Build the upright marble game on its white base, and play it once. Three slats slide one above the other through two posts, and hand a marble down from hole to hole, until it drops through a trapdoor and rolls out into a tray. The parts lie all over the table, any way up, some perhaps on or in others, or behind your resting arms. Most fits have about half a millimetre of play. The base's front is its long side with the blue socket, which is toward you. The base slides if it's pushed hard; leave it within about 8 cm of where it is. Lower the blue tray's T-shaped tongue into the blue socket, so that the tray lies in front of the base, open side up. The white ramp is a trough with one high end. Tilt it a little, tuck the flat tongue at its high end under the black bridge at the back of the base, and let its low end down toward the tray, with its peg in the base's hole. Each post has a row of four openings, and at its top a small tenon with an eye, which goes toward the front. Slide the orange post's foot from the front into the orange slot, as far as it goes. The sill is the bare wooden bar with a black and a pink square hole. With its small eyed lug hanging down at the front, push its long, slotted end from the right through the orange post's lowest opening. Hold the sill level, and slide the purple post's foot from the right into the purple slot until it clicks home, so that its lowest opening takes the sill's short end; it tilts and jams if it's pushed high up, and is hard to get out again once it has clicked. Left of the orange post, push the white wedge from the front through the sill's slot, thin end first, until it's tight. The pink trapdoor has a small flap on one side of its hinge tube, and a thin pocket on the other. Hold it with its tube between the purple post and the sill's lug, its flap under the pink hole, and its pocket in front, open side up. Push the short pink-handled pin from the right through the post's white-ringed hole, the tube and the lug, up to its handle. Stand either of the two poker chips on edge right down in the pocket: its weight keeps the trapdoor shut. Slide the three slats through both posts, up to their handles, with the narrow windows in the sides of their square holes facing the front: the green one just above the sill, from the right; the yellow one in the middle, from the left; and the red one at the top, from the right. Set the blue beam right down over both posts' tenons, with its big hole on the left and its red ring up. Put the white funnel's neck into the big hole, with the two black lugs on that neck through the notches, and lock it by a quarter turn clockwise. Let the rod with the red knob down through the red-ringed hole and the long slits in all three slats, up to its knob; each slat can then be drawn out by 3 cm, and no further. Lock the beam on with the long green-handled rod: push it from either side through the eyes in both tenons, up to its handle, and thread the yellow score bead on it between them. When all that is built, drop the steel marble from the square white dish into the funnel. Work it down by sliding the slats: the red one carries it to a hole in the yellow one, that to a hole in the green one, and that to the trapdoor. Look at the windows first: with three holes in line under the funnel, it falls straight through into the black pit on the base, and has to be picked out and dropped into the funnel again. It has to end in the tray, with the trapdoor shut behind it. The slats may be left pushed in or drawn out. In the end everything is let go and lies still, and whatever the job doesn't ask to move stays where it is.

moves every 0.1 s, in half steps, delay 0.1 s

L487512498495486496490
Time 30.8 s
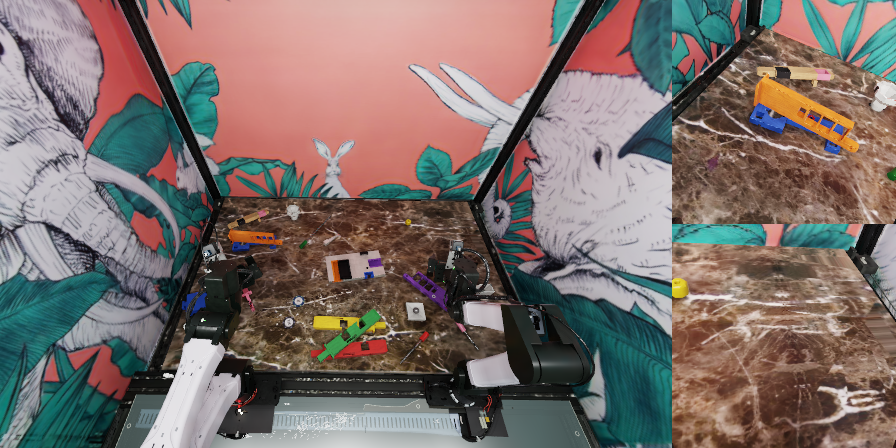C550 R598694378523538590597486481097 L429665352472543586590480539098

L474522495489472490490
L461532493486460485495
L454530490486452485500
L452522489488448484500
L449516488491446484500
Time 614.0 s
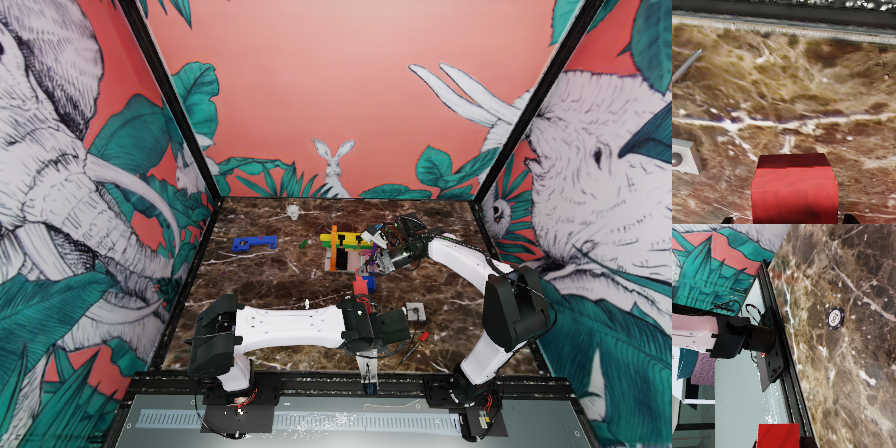C550 R518669346410535475520586547016 L524688307521595523402522497050

R499488503494502506490 L498504497
R499488503494502506490 L498504497
R499488503494502506490 L496504498
R498488504495502508490 L498504497
R498486504495502508490 L498504497
R498486504497502506490 L498504497
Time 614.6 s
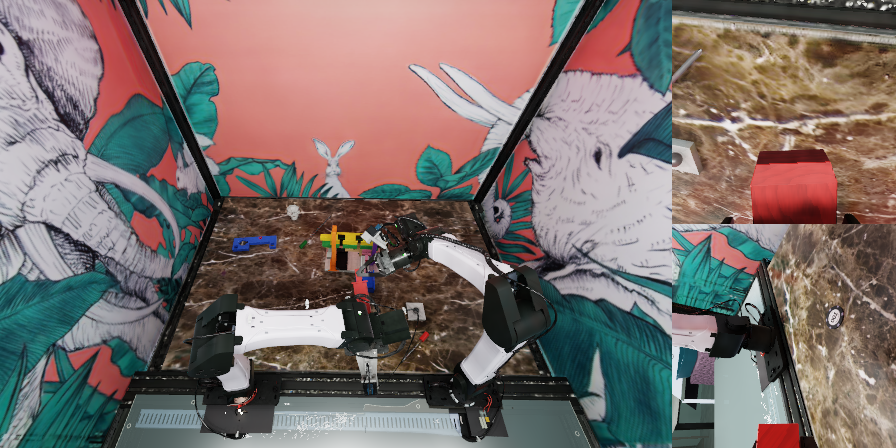C550 R518670346410535475520586547016 L524688307521595523402522497050

R498484504497502506490 L498504497
R498482504497500506490 L498502497
R498482504497500506490 L496504498
R498482504497502506490 L496502498
R498482504497502506490 L496502498
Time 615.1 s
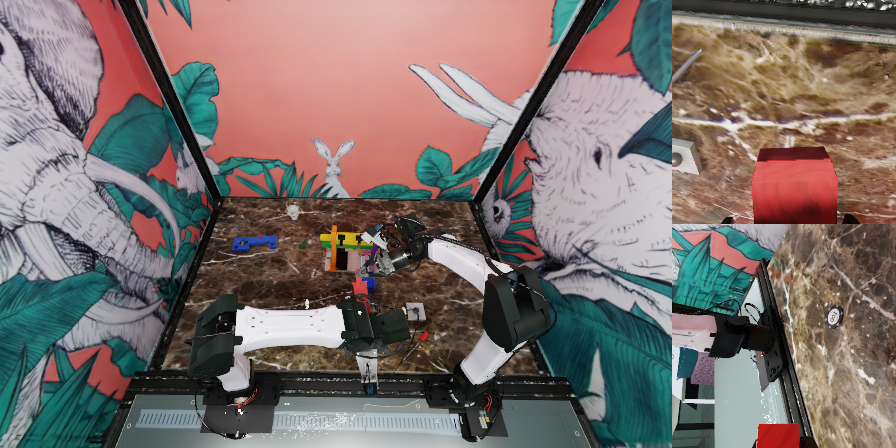C550 R518670346410535475520586547016 L524688307521595523402522497050

R498482504497502506490 L496504498
R498482504497500506490 L498502497
R498482504497500506490 L498504497
R498482504497500506490 L496502498
R498482504497502506490 L496504498
R499482505497502506490 L496502498
R499482505497502506490 L498502497
R498482504497500506490 L498504497
R499482505497502506490 L496502498
R498482504497502506490 L496502498
R499482505497500506490 L496502498
R499482505497502506490 L496504498
R499482505497502506490 L496502498
R497482506497502506490 L498502497
R497482506497502506490 L498504497
R497482506497502506490 L492480491
R499482505497502506490 L487456487
R499482505497502506490 L483434482
R499482505497500506490 L480422477
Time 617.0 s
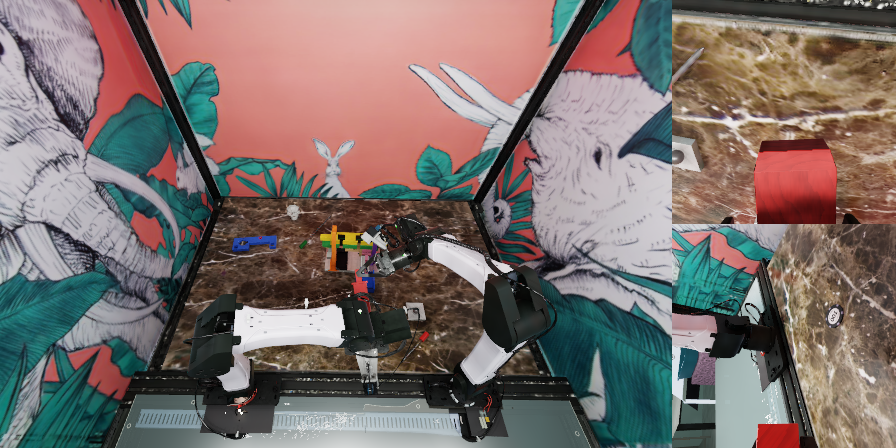C550 R518670346410535475521586546016 L524685307521595523402522497050

R521476504497512511490 L467426503491490493500
R541468503495524515490 L458434532486482488500
R551464500494530517490 L455450542481478488500
R559454509496536521490 L462452550478478483500
R559450514498538524490 L469452546473482478500
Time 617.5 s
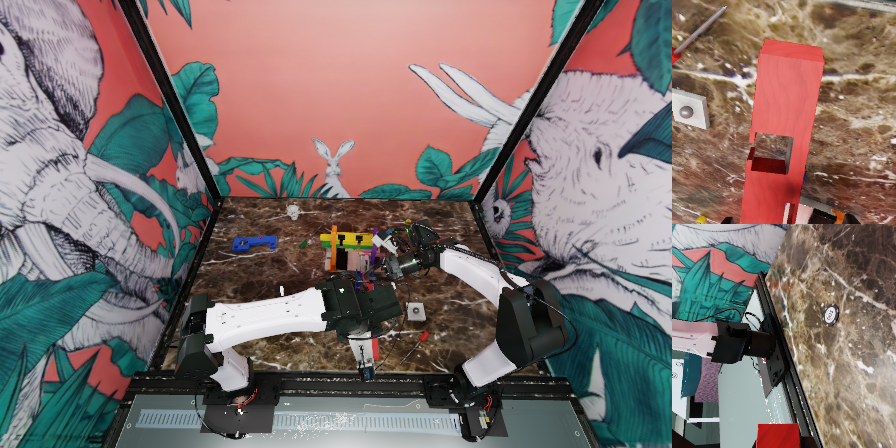C550 R524669344407533484524588542016 L519672312525594522405528487050

R550458515497532523490 L478458534476486479500
R557454515495534524490 L478458538474484476460
R566450514496538525490 L482460541472484472460
R553460511498528520490 L489470525475490477468
R556454509499530522490 L490470531475488473489
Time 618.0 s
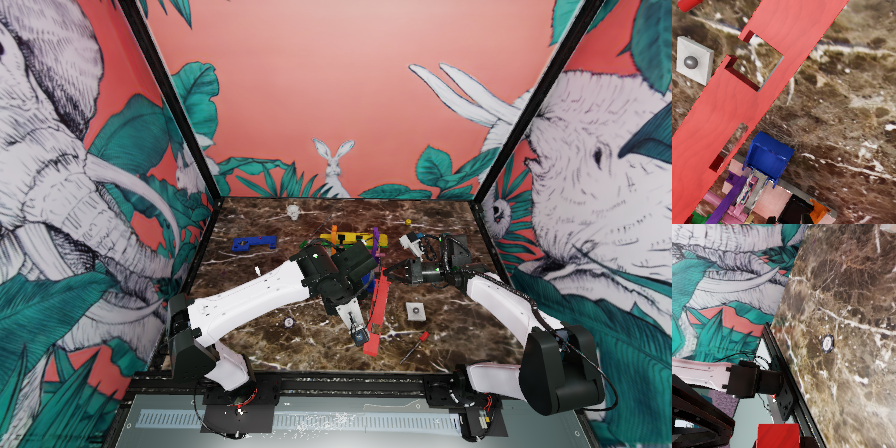C550 R537665344403524510526591533016 L513666325533593515413536467006

R563452512499534522490 L492472530473486470500
R552466506497526518490 L496474521478490474500
R558460508499530519490 L499472533478486471500
R564460511500534521490 L503470537476486468500
R582466512497542523490 L501470553471480462500
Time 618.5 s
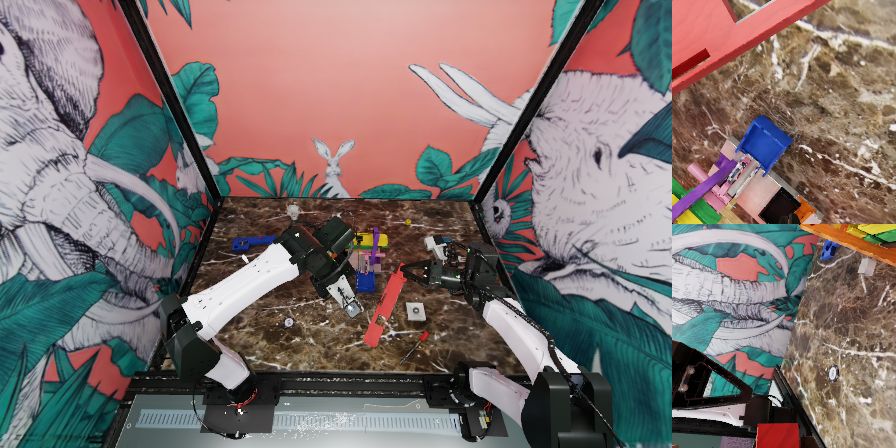C550 R548660345406516530524594526016 L509663334543590508423541451000

R589462517499546522490 L499474566470476460500
R587464526499544522490 L506482561467476459500
R589470529499546522490 L508482560467476459500
R587478537499546522490 L509480559467476459500
R588482543499546519490 L509478562466474457500
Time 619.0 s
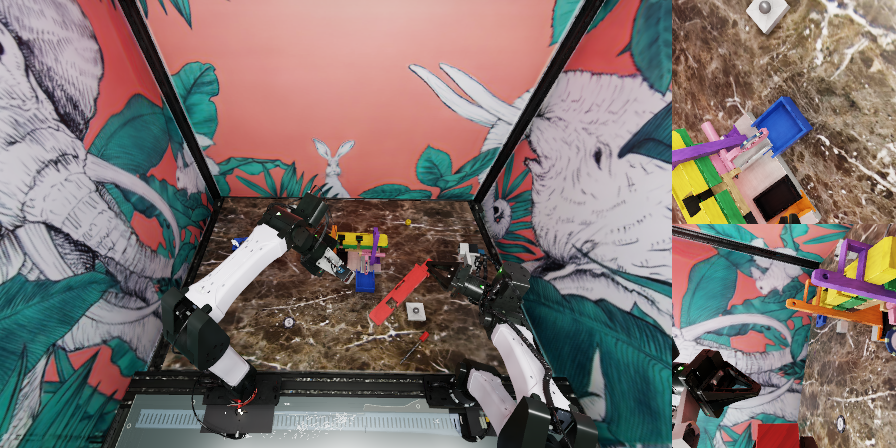C550 R565658349419507559519597514016 L504661348558581505443545431000

R563480537503534512490 L513480541474484467500
R563486544503536512490 L513482539476484468500
R567494551504538511490 L512480540476484468500
R568500553504538511490 L509482539477484469500
R570502561505540509490 L506484545477482469500
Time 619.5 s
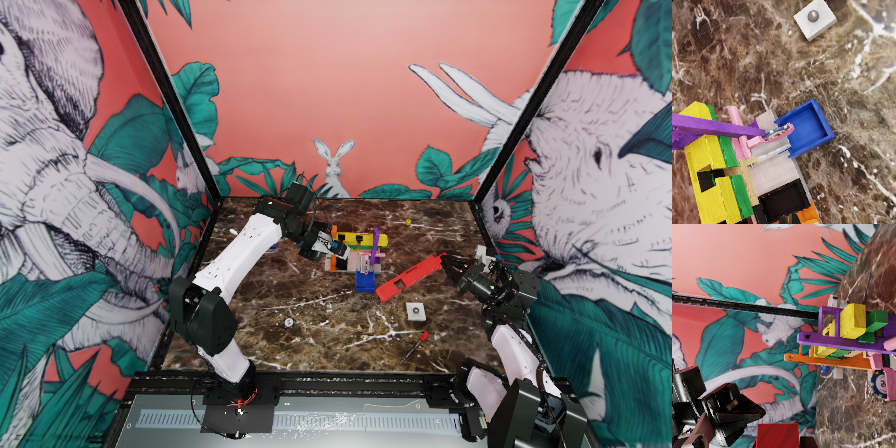C550 R576660355433503574512599506016 L503659358570572504462542418000

R570502568507540508490 L507484544477482469500
R573500573510542508490 L507482547476482468500
R557492554510534506490 L509484534482488473500
R557490554514534504490 L509484534482488473500
R558488559515534503490 L507484535482488473500
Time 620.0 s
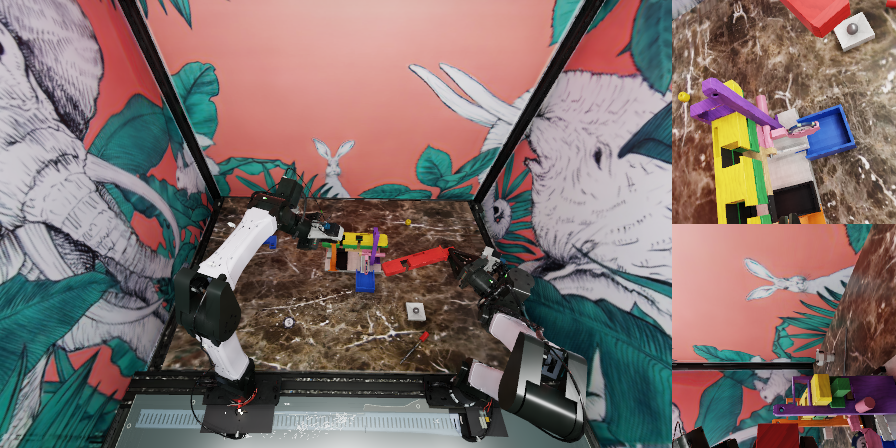C550 R587667367449505586505600498016 L501659367577563507478537410000

R564502574512536505490 L503484545479484473500
R555492563512530505490 L503486540483486475500
R549470555519528501490 L507486531484490477500
R543458549522524498490 L510486524487492478500
R540466548521524500490 L508490525485492479500
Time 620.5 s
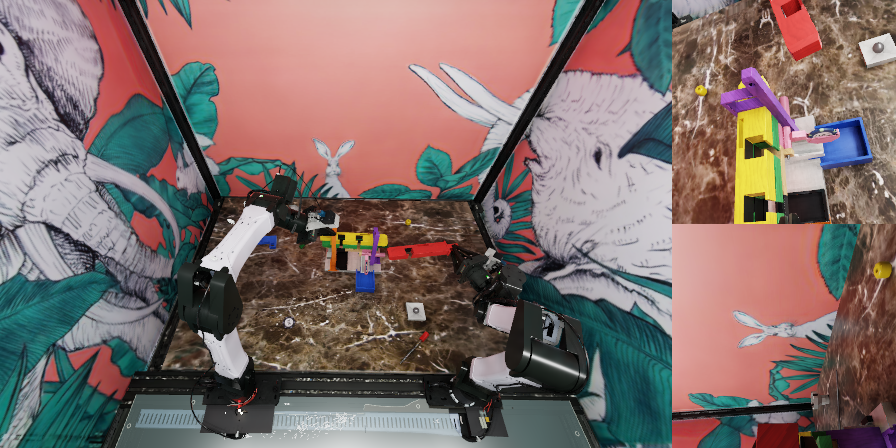C550 R594674376463507593501600493016 L500658373582556510490531405000

R540474548516522500490 L506492529486492480500
R542476547516524500490 L504496530486492480500
R541474550517524502490 L504494530486492480500
R528474539519518501490 L503492528486492480500
R517474529518514499490 L503494528485492479500
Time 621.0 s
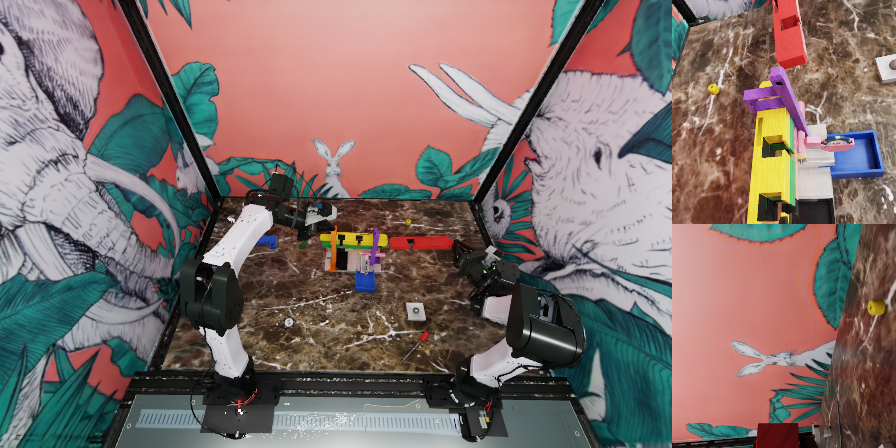C550 R599678383473507596499600492016 L499657378585551512499525403000

R508470518520512498490 L503494528486492480500
R503470517520510498490 L503496528488492479500
R502476515518510499490 L503498528486492480500
R501482513516508500490 L503502528485492479500
R506480510513508499490 L502510527483492480500
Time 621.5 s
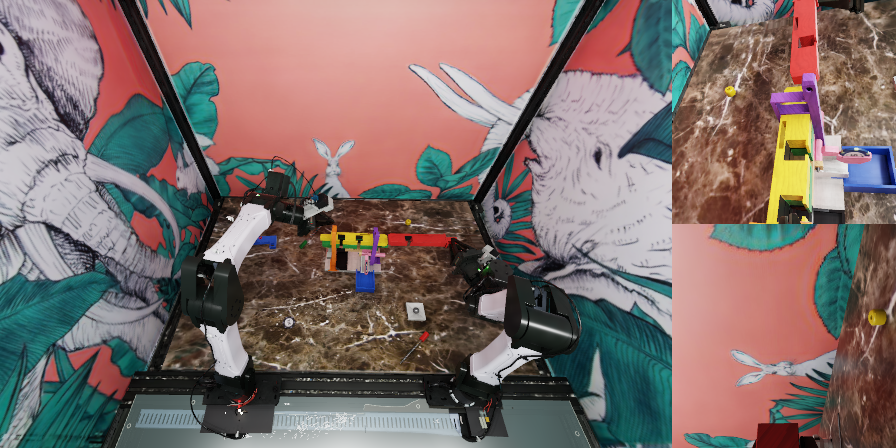C550 R597679386476505597499600494016 L499656383587546517508521402000

R509478507513508499490 L504514526483492480500
R512474505513508499490 L504514526484492481500
R512474505513506499490 L504512526484492481500
R509476504513506499490 L504510526484492481500
R509476504513504499490 L502512527484492481500
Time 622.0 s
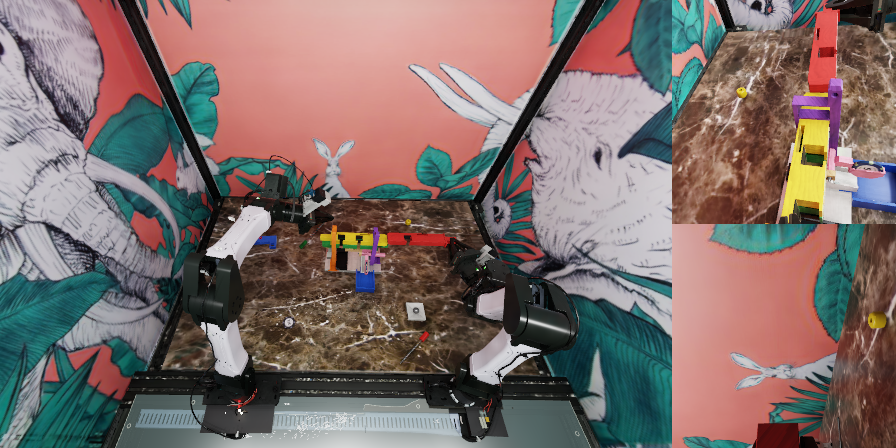C550 R597680386477505597499600495016 L498657388589540520517513402000

R509476504513504499490 L506524522487494482500
R509478504512504500490 L510536517488496484500
R509478504512504500490 L512540512489496485500
R509478504512504500490 L513536511492498486500
R509478504512504500490 L512528509495498487500
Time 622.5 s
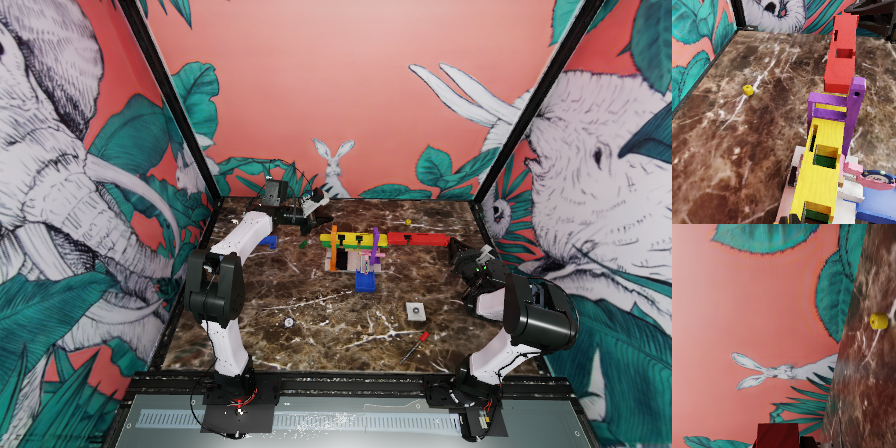C550 R597679386477505597499600495016 L498662391590537524523505403000

R509478504512504500490 L511516510497500490500
R509478504512504500490 L511516507497500490500
R509480504512504500490 L510518506497502490500
R508482502509504499490 L512524505495500491500
R508484502507504500490 L513528502495502491500
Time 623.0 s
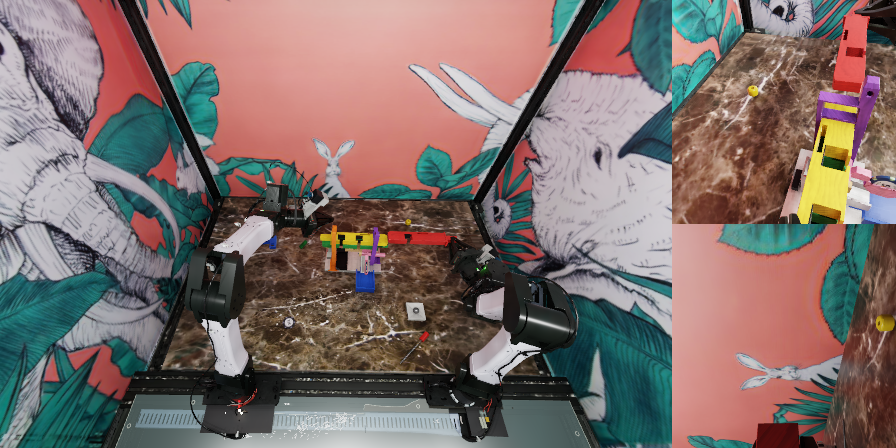C550 R597678387477502597499600497016 L499665393590534526527503404000

R505486501506504499490 L513526502495502491500
R505488501 L512520500496502493500
R505490501 L513514499497504495500
R503490501 L512510497498504497500
R503492501 L511512496498504497500
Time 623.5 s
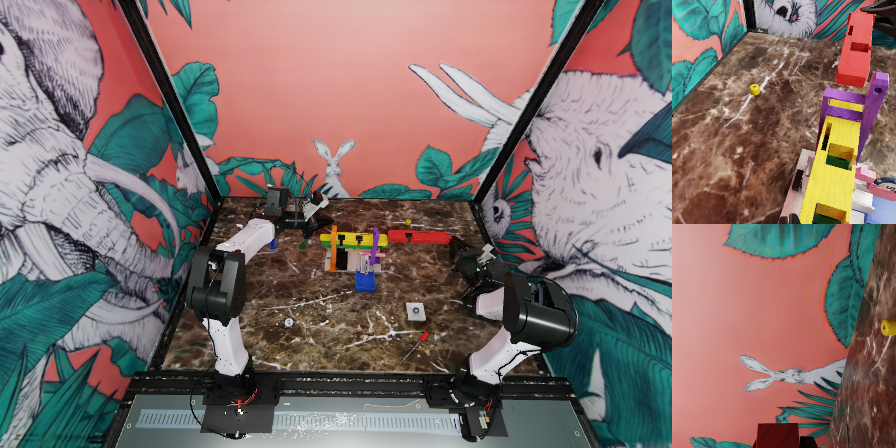C550 R598678387478501598499600499016 L499667393591533527528501404000

R503492501 L510512497498504497500
R503492501 L508512498498504497500
R503492501 L508512498498504497500
R503492501 L508512498498504497500
R503492501 L510512497498504497500
R503492501 L510512497498504497500
R503494501 L508512498498504497500
R501496502 L508512498498504497500
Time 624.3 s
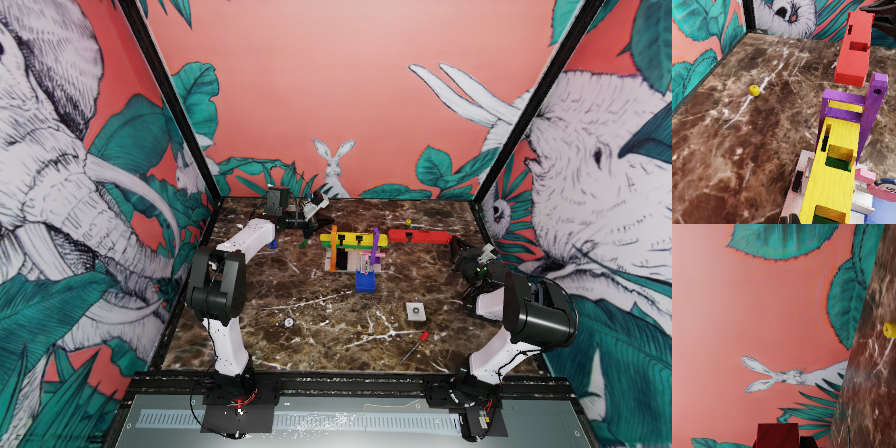C550 R598677387479500598499600500016 L499667393591532527528501404000

L510512497498504497500
L510512497498504497500
L510512497498504497500
L510512497498504497500
L510512497498504497500
L507512496496504498500
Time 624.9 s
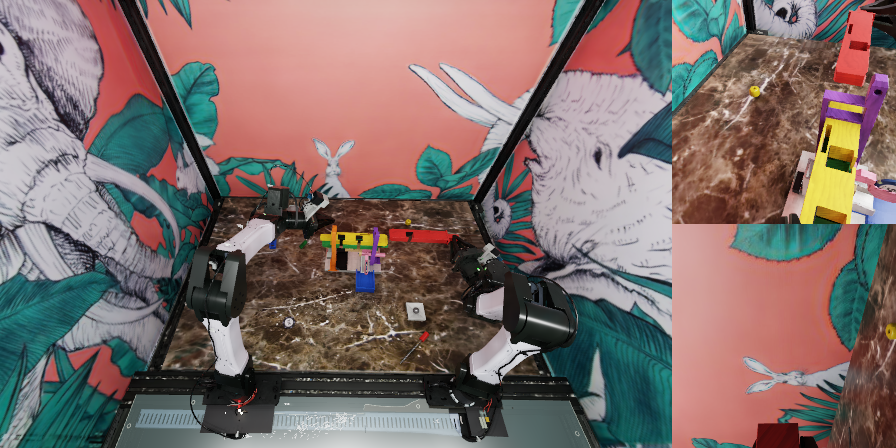C550 R598677387479499598499600500016 L500667393591532527528502404000

L505510497
L502504496
L502498496
L502498496
L502498496
L502498496
L502498496
L502504496
L502512496
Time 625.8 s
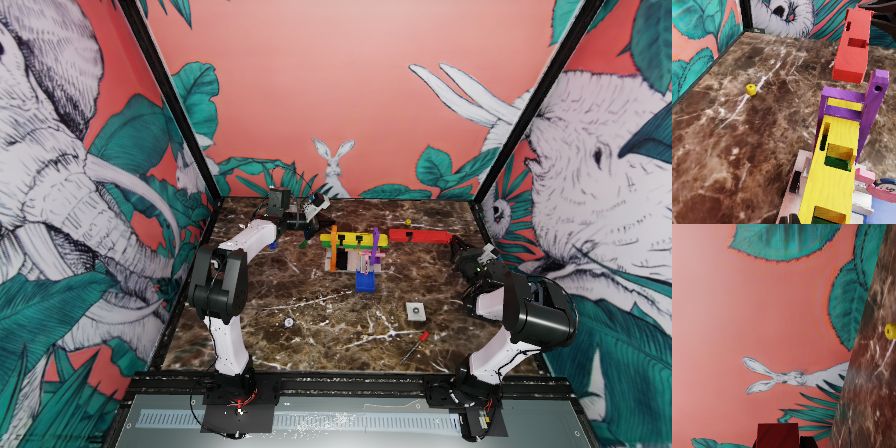C550 R598677387479500598499600500016 L500668393591532526527500404000

L501520497
L502524499
L500522500
L501520502
L500520500499500498500
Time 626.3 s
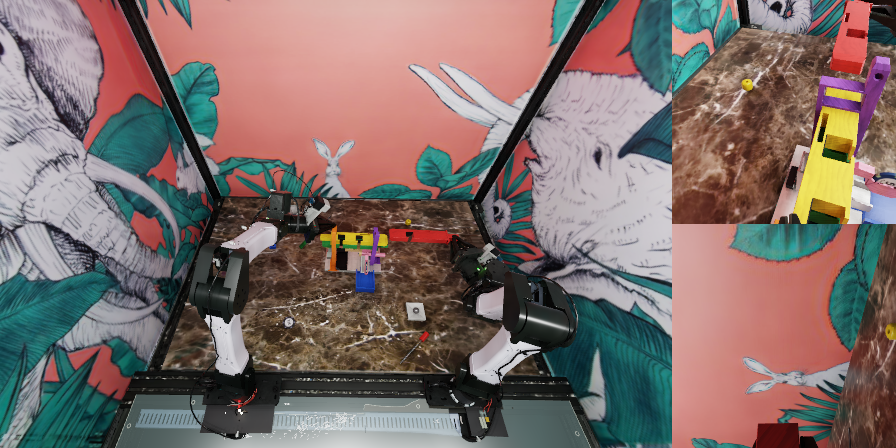C550 R598677387479499598499600500016 L500672393591532525527499404000

L500522500496500500500
L497526499492498502500
L496534498489496504500
L494542497485496506500
L494550497483494507500
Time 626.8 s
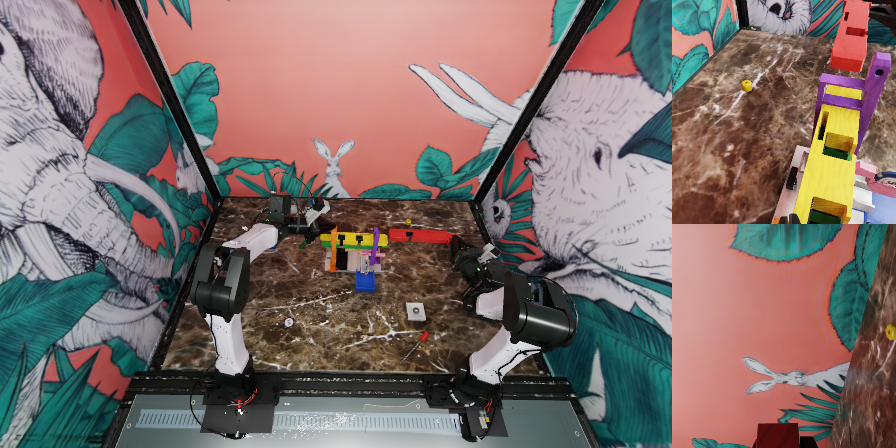C550 R598677387479499598499600500016 L501673393592531525526500403000

L491558496480494509500
L491566496477492511500
L490574494474492511500
L489582493470490513500
L487588494469490514500
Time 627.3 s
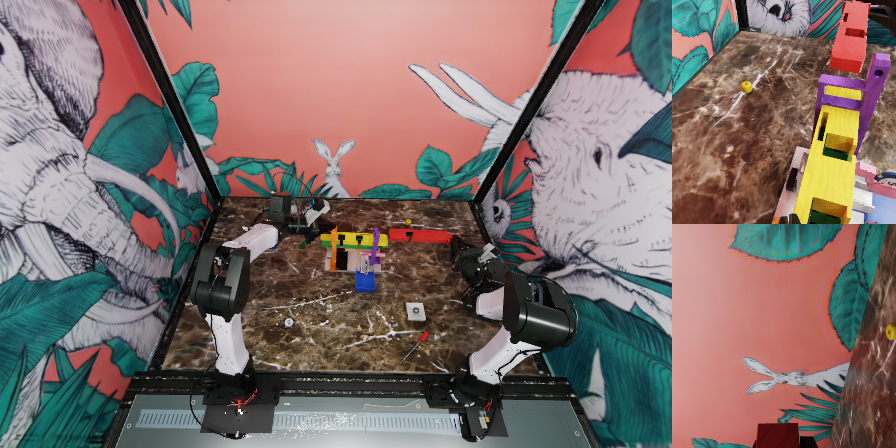C550 R598677387479499598499600500016 L501673393592530524526500403000

L486594492465488516500
L485594490466488518500
L483600491464488519500
L483606491463488520500
L482610490461486521500
L482610490461486521500
L482610490461486521500
L482610490461486521500
L482610490461486521500
L482610490461486521500
L482610490461486521500
L482610490461486521500
L482610490461486521500
R494500501500498500490 L482610490461486521500
R489502504500496500490 L482610490461486521500
R487502505 L482610490461486521500
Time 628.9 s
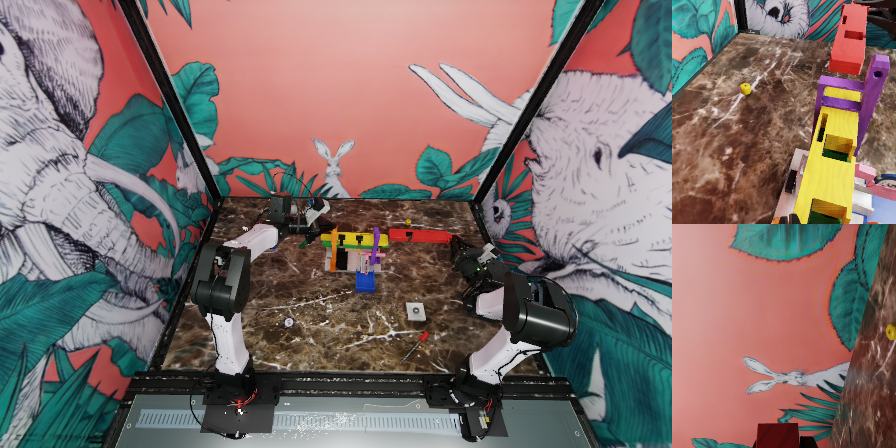C550 R598677387479499598499600500016 L501673393592530524525499403000

R486502508500496500490 L482610490461486521500
R485500506500496500490 L482610490461486521500
R488498507 L482610490461486521500
R488500507500496500490 L482610490461486521500
R488502507 L482610490461486521500
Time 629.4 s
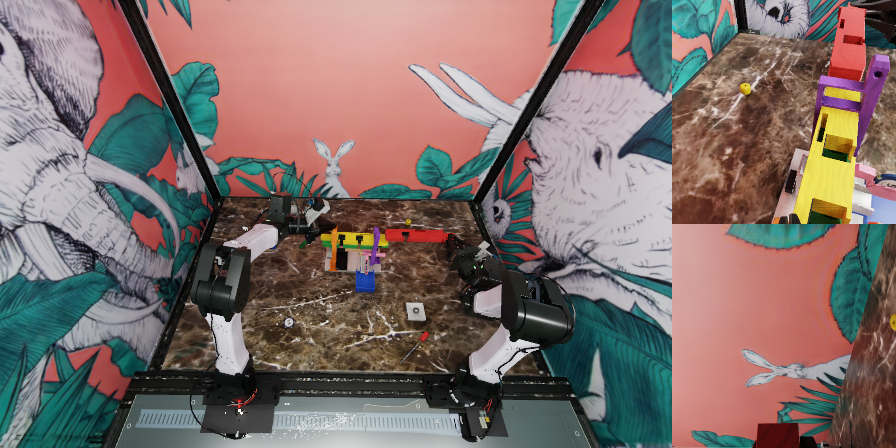C550 R595677388476499597499600501016 L501673393592529524525499403000

R490504506 L482610490461486521500
R487504505498496501490 L482610490461486521500
R488504507 L482610490461486521500
R488504507500496500490 L482610490461486521500
R486506508 L482610490461486521500
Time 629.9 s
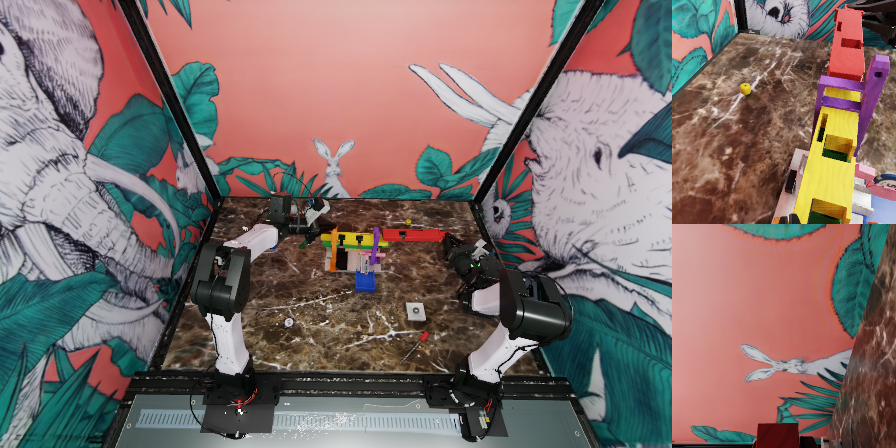C550 R592677390474499596499600500016 L501673393592529524525499403000

R486504508500496500490 L482610490461486521500
R488500507 L482610490461486521500
R493496504 L482610490461486521500
L482610490461486521500
L482610490461486521500
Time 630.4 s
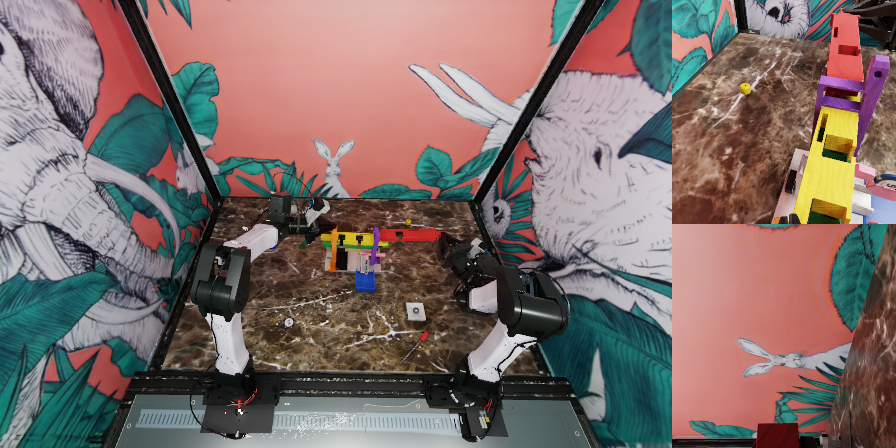C550 R590678391471500596499600500016 L501673393592529524525499403000

L482610490463486520500
L482610490463486520500
L482610490461486521500
L482610490461486521500
L482610490461488521500
R497498499 L482610490461488521500
R496500500 L482610490461486521500
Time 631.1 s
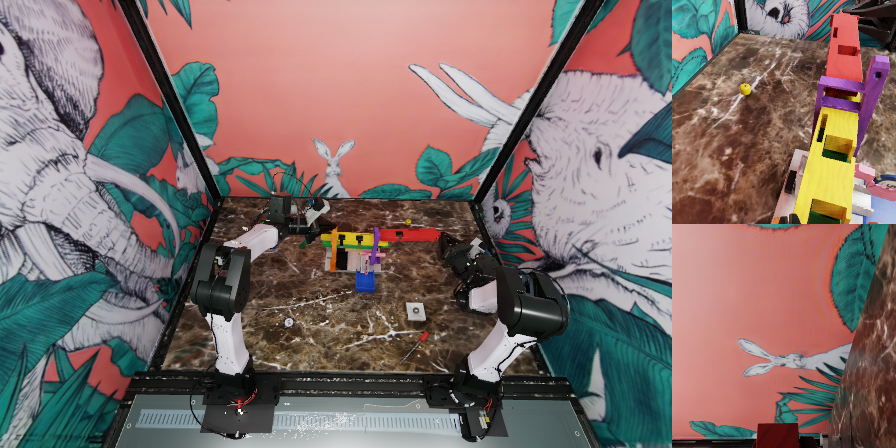C550 R590678391472500596499600500016 L501673393593529524525499403000

R496500500500498500490 L482610490462486522500
R496500500 L482610490462486522500
R496502500 L482610490462486522500
R494502501 L482610490462486522500
R494502501 L482610490462486522500
L482610490462486522500
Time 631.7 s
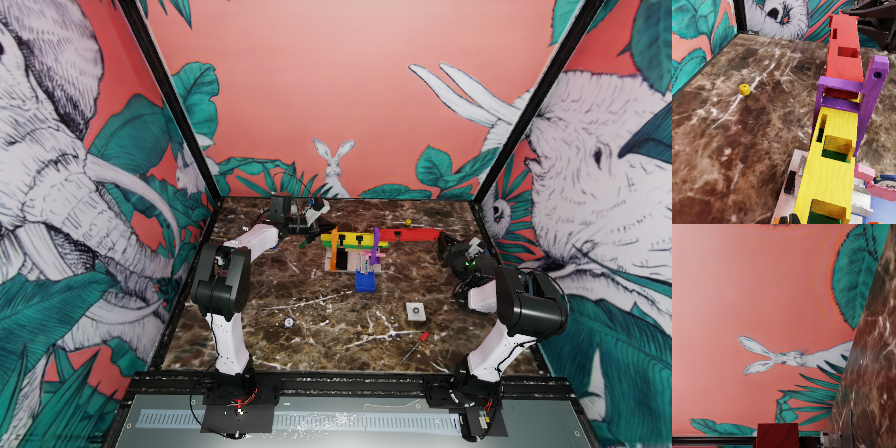C550 R589678391471499596499600500016 L501673393593529524525499403000

L482610490462486522500
L482610490462486522500
L482610490462486522500
L482610490462486522500
L482610490462486522500
L482610490462486522500
L482610490462486522500
R497500495 L482610490462486522500
R495500491500504500490 L482610490462486522500
R491500489500506500490 L482610490462486522500
R490500483498508501490 L482610490462486522500
R490500478498510501490 L484610489462486522500
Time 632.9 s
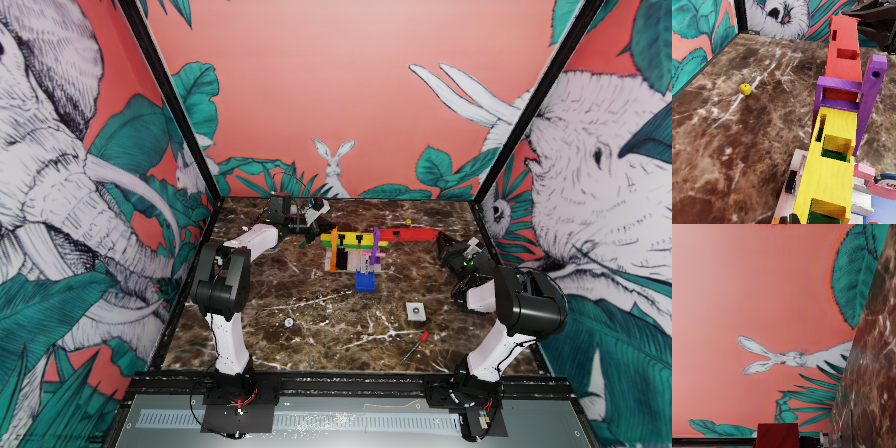C550 R588678391472500596499600500016 L501673393593529524526499403000

R490498478500510500490 L484610489461488521500
R488496479500510500490 L484610489461488521500
R488496479499510498490 L486610488461488521500
R500500500500500500490 L486610488461488521500
R500500500500500500490 L486610488461488521500
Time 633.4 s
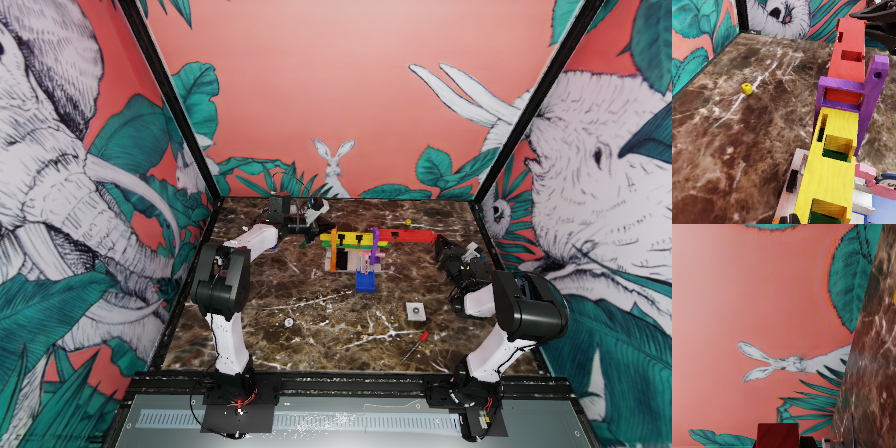C550 R586678389477500597498600499016 L500673393593529524526499403000

L486608488461488521500
L486610488461488521500
L486610488461488521500
R499496494499504498509 L486608488462488522500
R496494489500506496500 L486610488461488521500
R497494490500506496500 L486610488461488521500
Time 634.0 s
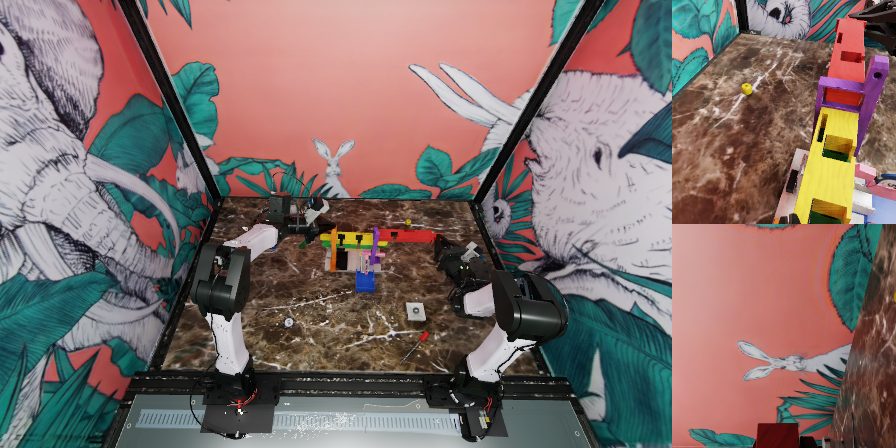C550 R586678389477500597498600499016 L501673393593529524526499403000

R491496489 L486610488461488521500
R486496488 L486610488462488522500
R486496488 L486610488461488521500
R481498488 L486610488461488521500
R475498489 L486610488461488521500
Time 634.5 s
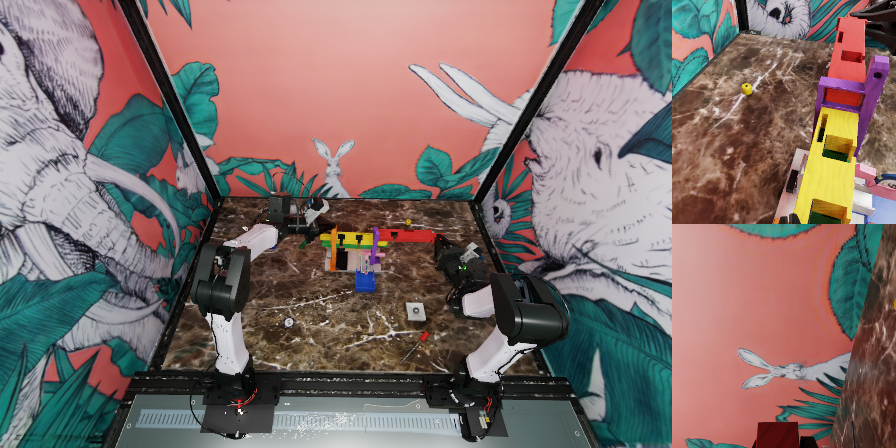C550 R586678389481500598499600499016 L501673393593529524526499403000

R472498491 L486610488461488521500
R466498490 L486610488461488521500
R475500489 L486610488462488522500
R475500489 L486610488462488522500
R471500489 L486610488461488521500
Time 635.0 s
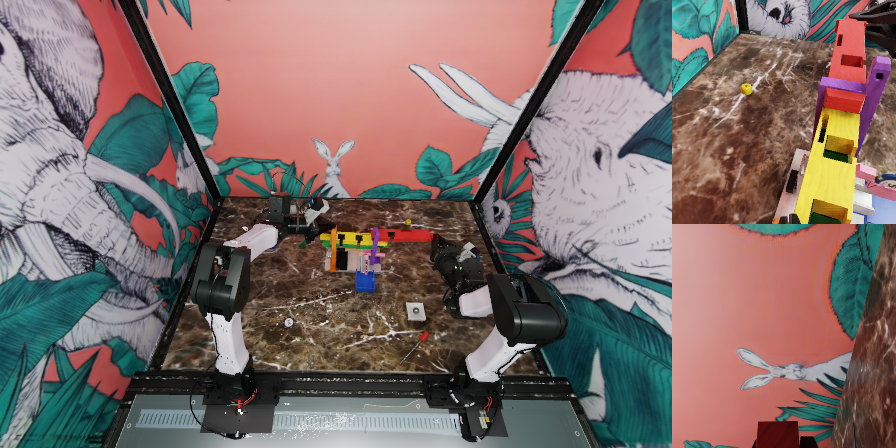C550 R583678389482500598499600500016 L501673393593529524526499403000

R463500489499494498500 L486610488461488521500
R461500488499492498500 L486610488461488521500
R456500489499490498500 L486610488462488522500
R451500487499486498500 L487610487462488522500
R446500487499484498500 L487610487461488521500
